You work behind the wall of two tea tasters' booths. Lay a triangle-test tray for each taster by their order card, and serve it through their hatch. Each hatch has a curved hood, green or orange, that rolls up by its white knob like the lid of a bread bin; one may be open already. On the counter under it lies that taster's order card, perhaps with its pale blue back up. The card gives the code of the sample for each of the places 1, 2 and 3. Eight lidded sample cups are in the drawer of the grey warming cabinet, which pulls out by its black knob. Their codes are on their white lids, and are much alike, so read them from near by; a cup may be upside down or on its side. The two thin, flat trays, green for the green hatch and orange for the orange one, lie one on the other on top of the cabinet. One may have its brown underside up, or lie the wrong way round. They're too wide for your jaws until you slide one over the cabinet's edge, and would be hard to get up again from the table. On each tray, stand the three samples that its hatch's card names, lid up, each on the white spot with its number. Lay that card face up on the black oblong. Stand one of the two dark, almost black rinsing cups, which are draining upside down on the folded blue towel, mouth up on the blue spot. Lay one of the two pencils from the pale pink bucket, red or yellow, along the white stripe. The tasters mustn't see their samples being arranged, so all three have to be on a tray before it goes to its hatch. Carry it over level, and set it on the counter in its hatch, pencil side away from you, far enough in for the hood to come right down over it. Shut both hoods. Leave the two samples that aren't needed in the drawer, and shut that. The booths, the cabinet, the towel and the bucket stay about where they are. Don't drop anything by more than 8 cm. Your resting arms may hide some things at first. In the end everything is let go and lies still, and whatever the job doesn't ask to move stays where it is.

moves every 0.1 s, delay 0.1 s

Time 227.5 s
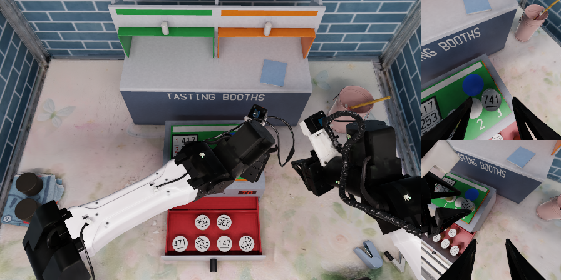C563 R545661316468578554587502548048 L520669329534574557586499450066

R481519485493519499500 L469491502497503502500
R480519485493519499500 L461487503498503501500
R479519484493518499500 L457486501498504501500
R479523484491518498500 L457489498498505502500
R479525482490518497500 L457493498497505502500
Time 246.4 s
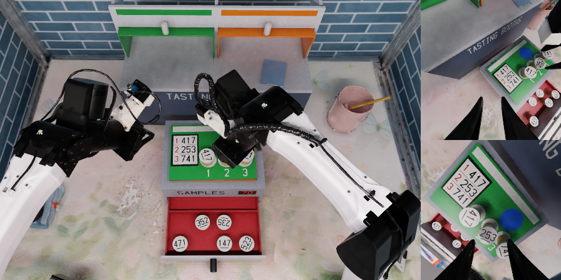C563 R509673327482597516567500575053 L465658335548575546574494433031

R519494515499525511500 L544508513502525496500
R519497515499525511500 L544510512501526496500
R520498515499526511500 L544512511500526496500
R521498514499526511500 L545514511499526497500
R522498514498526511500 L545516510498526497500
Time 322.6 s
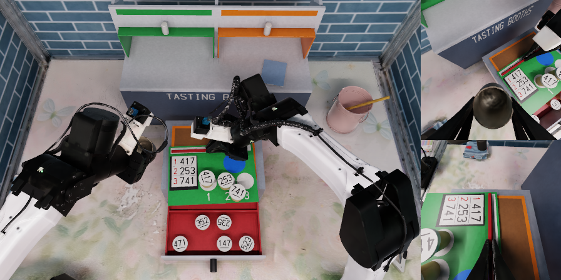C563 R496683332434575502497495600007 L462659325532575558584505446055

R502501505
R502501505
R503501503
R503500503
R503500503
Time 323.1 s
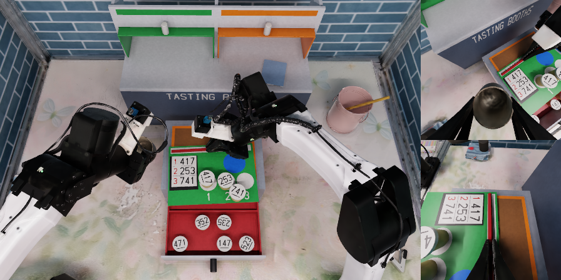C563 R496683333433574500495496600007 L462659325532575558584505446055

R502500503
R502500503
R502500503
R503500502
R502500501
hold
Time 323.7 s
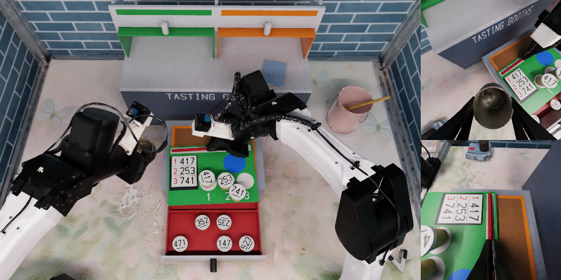C563 R496683333433574499494497600007 L462659325532575558584505446055

hold
hold
R501498499500501499540
R501497499499501499540
R500492496498500499539
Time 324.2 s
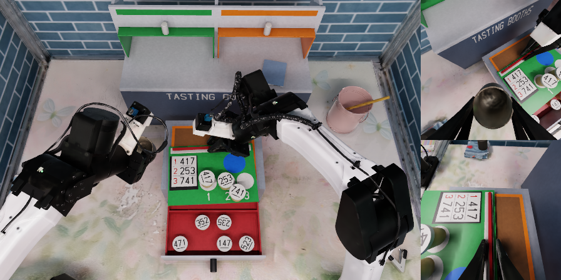C563 R497683334434575500496496600031 L462659325532575558584505446055

R499487491497499500513
R498479490496498500507
R496471491497498502500
R496469493500500502500
R497474491501502502500
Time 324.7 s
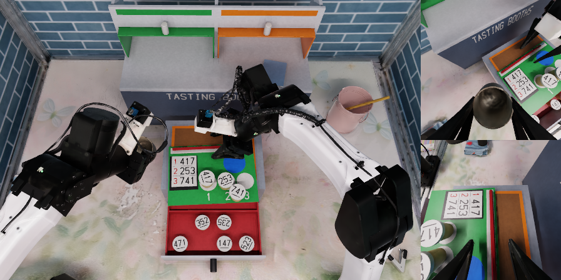C563 R499680333437578498497500600057 L462659325532575558584505446055

R502478484501506500500
R506474479503509499500
R510470471503510498500
R510468469504511498500
R512471465504511498500
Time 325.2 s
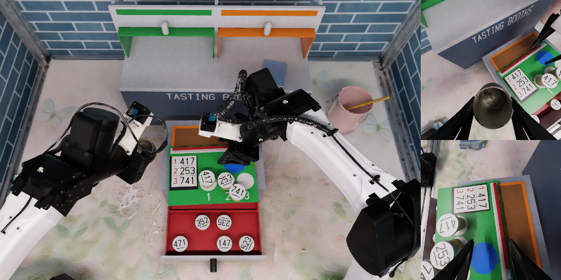C563 R504677328444583502507502600057 L462659325532575558584505446055

R514477461502512497500
R508481471502509499500
R508482473502508499500
R508485474501508499500
R509487471500507499500
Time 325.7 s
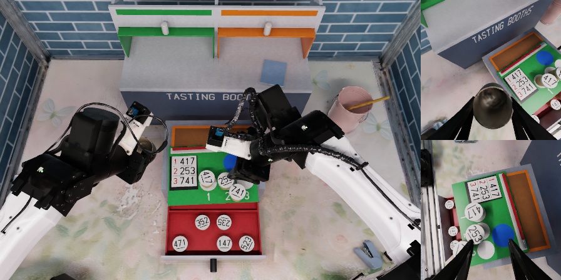C563 R510672316452587510519499598057 L462659325532575558584505446055

R507484472501506501500
R506483477502506502500
R504486479502505502500
R502487482502503502500
R500488484501502503500
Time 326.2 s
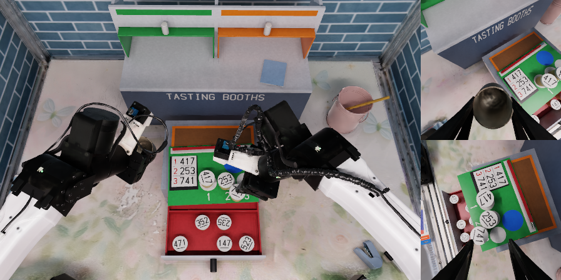C563 R515670308458590513527498596057 L462659325532575558584505446055

R499489486501502503500
R499489486502502504500
R498489486502501504500
R497487487503500505500
R495487489503499506500
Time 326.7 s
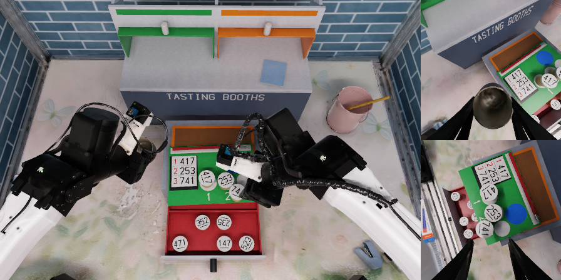C563 R517670305461591514531498595057 L462659325532575558584505446055

R494488491503498506500
R494489492502498506500
R493489493502498506500
R493490493502498506500
R493489493502498506500
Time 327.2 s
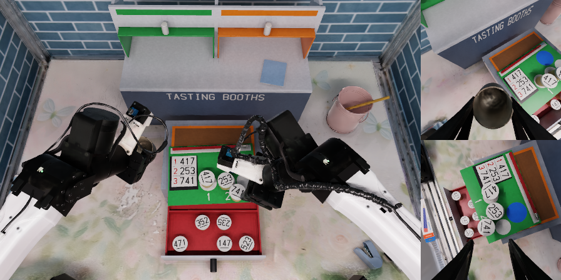C563 R517669304461591515531498595057 L462659325532575558584505446055

R493490494502498506500
R494492497502499505500
R495496500501499503500
R496499501
R497500501
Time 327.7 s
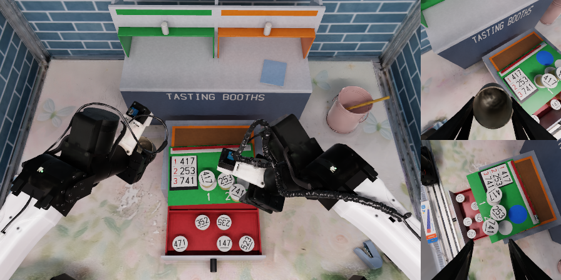C563 R516666302457589516530497595057 L462659325532575558584505446055

R498501501
hold
hold
hold
R498504503500502500500
R495506505501504501500
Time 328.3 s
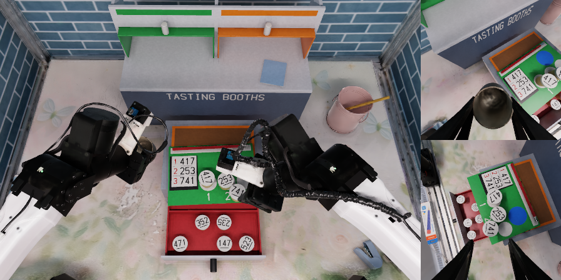C563 R515666303456588517529497596057 L462659325532575558584505446055

R493511505501506501500
R494513505500506500500
R495512506501506499500
R496509507502506499500
R497510507502506499500
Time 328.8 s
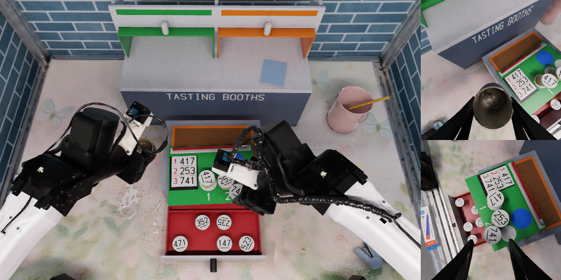C563 R512670303455588518533498594057 L462659325532575558584505446055

R498510506501505499500
R499509505501504498500
R500508503501503498500
R501507503501502498500
R503506503
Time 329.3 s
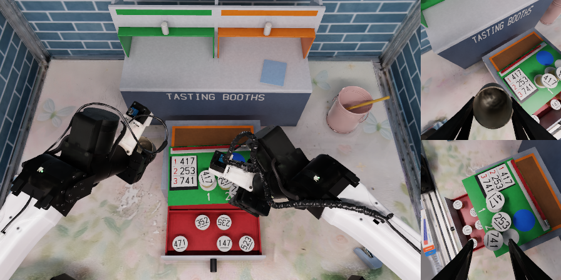C563 R511673303456588519536498593057 L462659325532575558584505446055

R502503504
R502502504
R503502504
R503502504
R502502503
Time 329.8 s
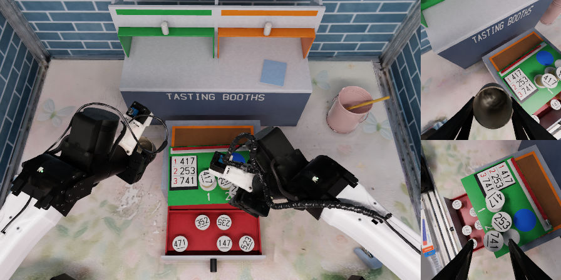C563 R511673303456588519537498593057 L462659325532575558584505446055

R502502502
R501502501
hold
hold
hold
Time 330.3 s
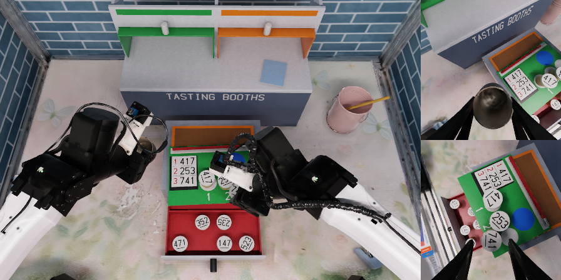C563 R512674304458588520538497593057 L462659325532575558584505446055

R500501500
R499502501
R499504501
R498506502
R499507502
R499508502
R499506501
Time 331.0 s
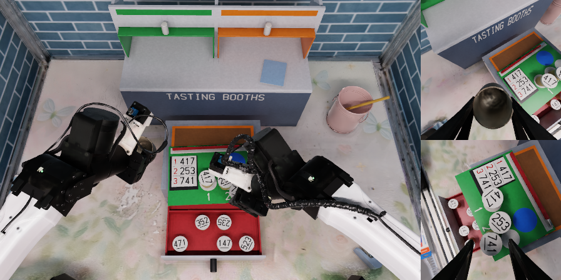C563 R511676304458589520538497593057 L462659325532575558584505446055

R500505500
R500504499
R501503499
hold
R499496501
